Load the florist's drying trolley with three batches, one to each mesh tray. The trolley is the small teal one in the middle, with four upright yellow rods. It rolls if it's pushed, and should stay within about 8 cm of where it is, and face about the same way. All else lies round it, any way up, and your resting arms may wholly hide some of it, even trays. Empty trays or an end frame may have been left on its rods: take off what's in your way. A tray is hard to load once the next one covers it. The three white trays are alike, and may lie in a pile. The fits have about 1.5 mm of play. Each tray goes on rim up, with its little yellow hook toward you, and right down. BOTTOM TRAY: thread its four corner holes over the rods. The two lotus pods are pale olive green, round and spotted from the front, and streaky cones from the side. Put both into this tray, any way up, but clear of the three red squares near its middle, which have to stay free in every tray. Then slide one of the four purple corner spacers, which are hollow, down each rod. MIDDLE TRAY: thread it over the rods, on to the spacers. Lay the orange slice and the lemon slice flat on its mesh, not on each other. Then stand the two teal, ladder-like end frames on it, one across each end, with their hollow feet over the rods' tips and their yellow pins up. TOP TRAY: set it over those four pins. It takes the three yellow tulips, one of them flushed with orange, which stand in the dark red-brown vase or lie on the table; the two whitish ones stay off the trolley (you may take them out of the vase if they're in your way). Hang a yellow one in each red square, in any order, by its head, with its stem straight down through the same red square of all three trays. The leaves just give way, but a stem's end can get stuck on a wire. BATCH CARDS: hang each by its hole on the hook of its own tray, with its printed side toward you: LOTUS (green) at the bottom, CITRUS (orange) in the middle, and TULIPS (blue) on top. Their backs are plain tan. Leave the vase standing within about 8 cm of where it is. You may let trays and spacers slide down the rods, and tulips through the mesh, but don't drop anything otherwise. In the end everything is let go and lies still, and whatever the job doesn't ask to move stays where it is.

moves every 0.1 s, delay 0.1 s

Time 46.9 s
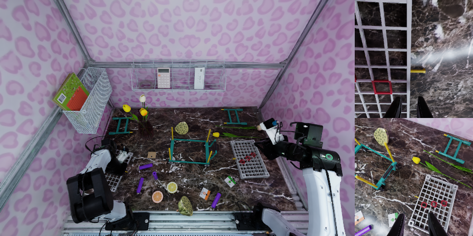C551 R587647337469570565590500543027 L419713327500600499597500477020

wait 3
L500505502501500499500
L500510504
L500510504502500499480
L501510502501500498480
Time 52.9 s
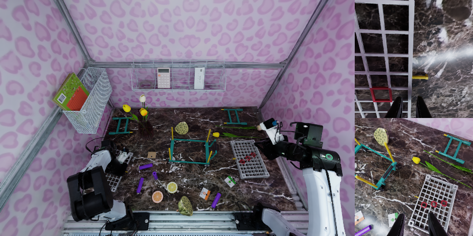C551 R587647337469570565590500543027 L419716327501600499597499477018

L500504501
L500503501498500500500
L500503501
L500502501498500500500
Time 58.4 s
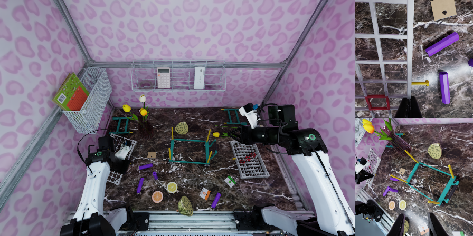C551 R552632339433560544575550544027 L431689329506595530595504469004

R461480488487496515500 L518487505516503496498
R463481489488495513500 L517489505514503496498
R463480487488495513500 L518487505516504496498
R461481485487495512500 L519487505516504495498
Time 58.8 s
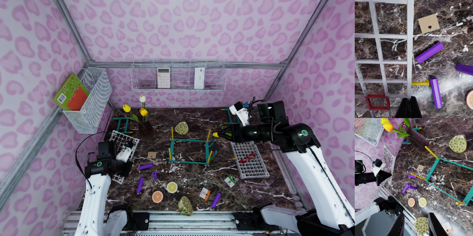C551 R541628336425556534566563541027 L437684328510590543594506466004

R465482485488495511500 L517489504515504496498
R463481485488494510500 L519485504517505495498
R462482486489494510500 L520483503518506494498
R469485488492495508500 L516487504515505495498
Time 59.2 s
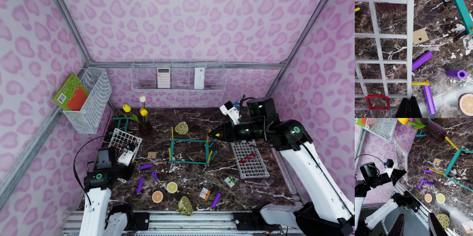C551 R530623331418553523557573537027 L442679326516582555592508462004

R472491491494496506500 L518484505517505495498
R474493495497498505500 L520481506519506494498
R474498495498497504500 L523476509522508493498
R478502497499498502500 L522469514525508493498
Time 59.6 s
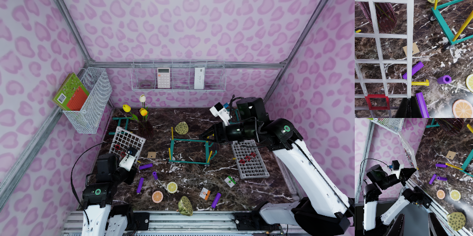C551 R521622327415550514552578534027 L448674324523571567590511457004

R487504501 L524464523526508492498
R492506503 L526462528527509491498
R495505505 L529459531526509490498
R496505504 L530456531526510489498
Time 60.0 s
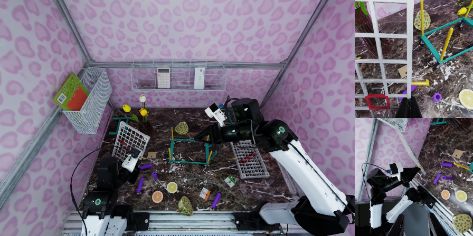C551 R517622326414549512550579535027 L455667327534555576586514451004

R496504504 L522463525521507491498
R496504503 L523463523520506490498
R497504503 L527463521520508489498
R498503502 L533458518522511488498
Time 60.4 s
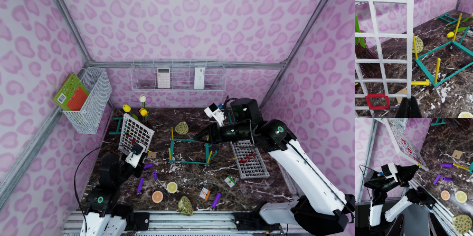C551 R517622327414549513550579535027 L463658332546539580582516445004

R499501501 L533455516522510487498
L534452511523511485498
L534450506523512484498
L532451501522512483498
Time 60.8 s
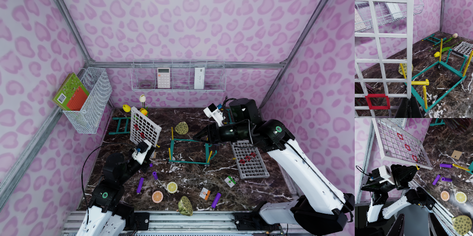C551 R516623327414549513550579534027 L474649334559522578576516437004

L532450497521512482498
L531450491521513482498
L529451488520513481498
L526452484519513481498
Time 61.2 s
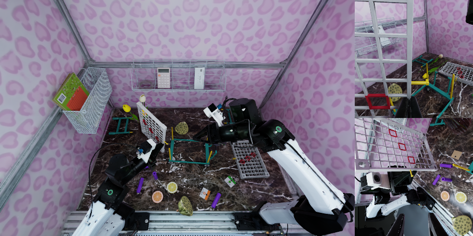C551 R516623327414549513550579534027 L484639332571502570569516429004

L524453480518513480498
L521454476518514480498
L518455474517514480498
L515457471516514479498
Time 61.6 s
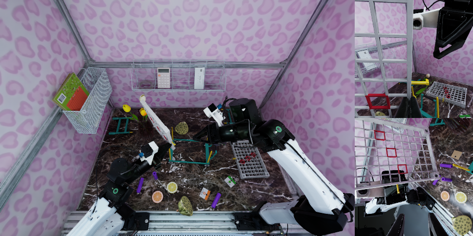C551 R516623327414549513550579534027 L493629326580483557560515421004

L513458468515514479498
L509462466514514480498
L504466469513513481498
L501471474511510484498
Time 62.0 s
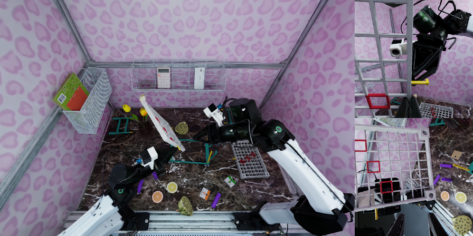C551 R516623327414549513550579534027 L499620318584465541549515414004

L500477478509509486498
L499482480507508488498
L498487482505507489498
L499490485504506491498
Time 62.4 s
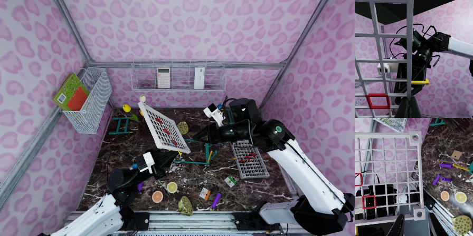C551 R516623327414549513550579534027 L500614311583453530542516411004

L499491488504504492498
L499494490503504493498
L500497490502504494498
L501499490502504495498
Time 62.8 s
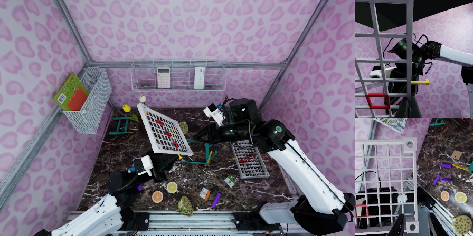C551 R516623327414549513550579534027 L501612308582449524537517409004

L501499492501503495498
L499499496501502496498
L498500499501500496498
L497500500501500497498
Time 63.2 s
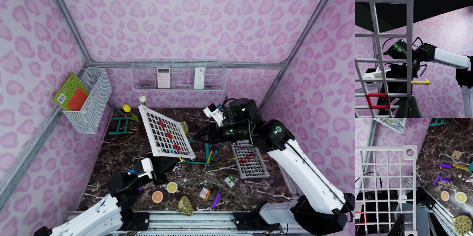C551 R516623327414549513550579534027 L502612305582447521534517408004

L498501500501500497498
L498501500
hold
L498498499
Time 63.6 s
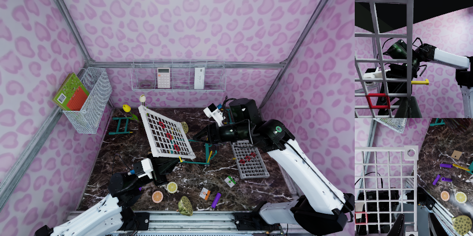C551 R516623327414549513550579534027 L502612305582447521534517407004

L497497500
L498498500
hold
hold
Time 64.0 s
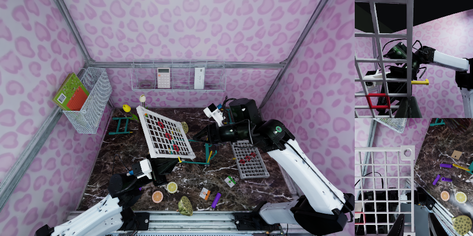C551 R516623327414549513551579534027 L501611305581445520534517408004

L501502502
L501502502
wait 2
R496500502
R493501503
R488502505501501501500
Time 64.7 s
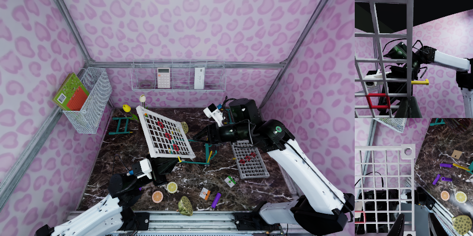C551 R516623327414549513550579535027 L501611305581445520535517408004

R485502507
R487502509
R488504510
R489505510
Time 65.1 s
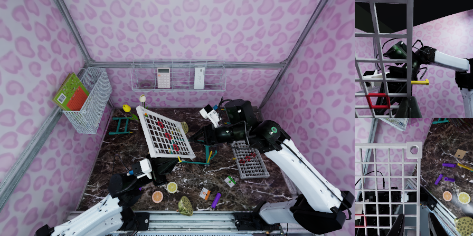C551 R512623326414549512550579535027 L501611305581445520535517408004

R490505509
R490506508
R490507509
R492506508
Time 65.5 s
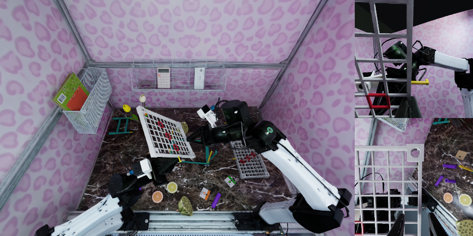C551 R510624326414549512550579535027 L501612305581445520535517408004

R492505508500501499500
R493505507
R494504506
R496501505
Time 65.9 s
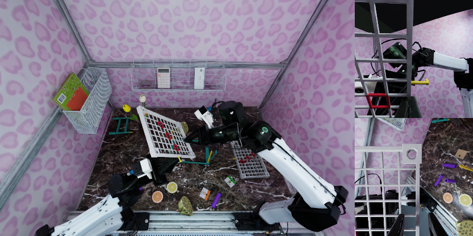C551 R508626327414550511551579534027 L501612305581445520535517408004

R498498505
R498498506
R498498506
R498498505
R498498505
R498498504
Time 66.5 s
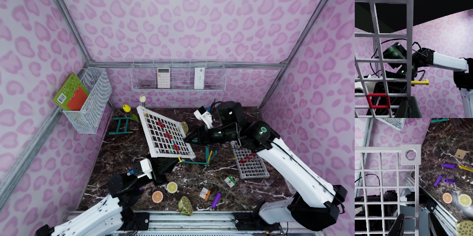C551 R508627327414550512551579534027 L501612305581445521535516408004

R499498503
R499498502
R500498500
R500498500
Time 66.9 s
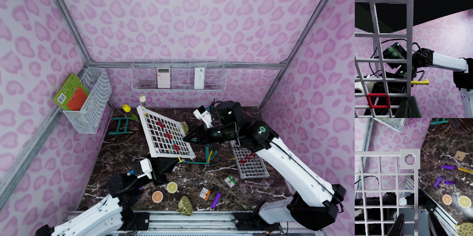C551 R508627328414550513551579534027 L501612305581445521535516408004

R500498500
hold
hold
hold
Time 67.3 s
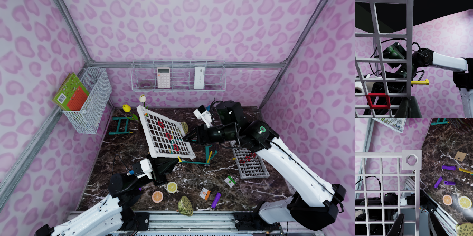C551 R507626328414550513551579535027 L501612305581445521535516408004

hold
hold
R500500499500500500472
R501500499500500500472
R501500499500500500489
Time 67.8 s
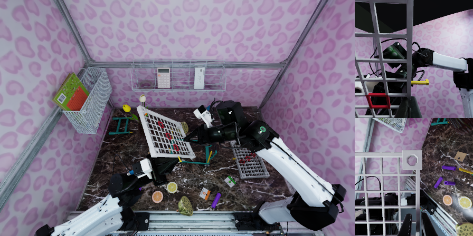C551 R508626328414550513551579535007 L501612305581445521535516408004

hold
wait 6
L500501500499500500514
L499501499499500500513
L495504498499501500510
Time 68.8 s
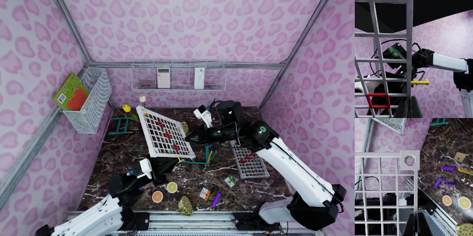C551 R508626329414550513551579535003 L501611305581444521535516408010

L491508497
L487513495499503501500
L500500500500500500500
L500500500500500500500
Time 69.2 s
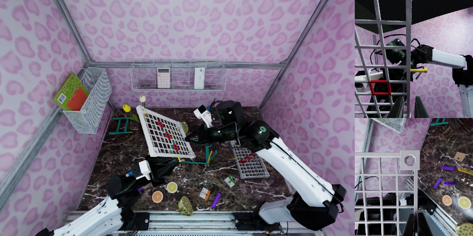C551 R508626329414550513551579535003 L499615305581446521535516408015

L502497499
L498496502
L496495501
L496495501
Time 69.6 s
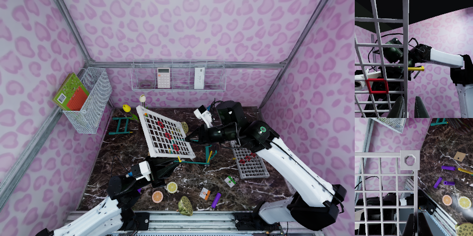C551 R508626328414550513551579535003 L500615304582446520533516407015

L497495501
L497495500
L497495500
L504499506496499501508
L511504512490500504508
L521510517484500507517
L528514521479501510513
L533518520477501511521
